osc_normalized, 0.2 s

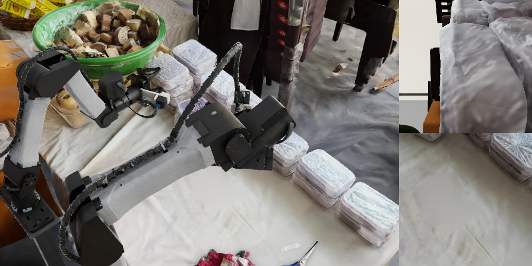R 341 -220 318, 53 46 -71, 65 -76 0, 93. L 527 290 140, 100 6 -1, -1 0 -100, 76. Camera -118 -596 917, 50 53 -68, 73 -68 0

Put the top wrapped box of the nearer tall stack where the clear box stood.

[0.000, 0.000, 0.000, 0.000, 0.000, 0.000, -1.00, 0.000, 0.000, 0.000, 0.000, 0.000, 0.000, -0.63]
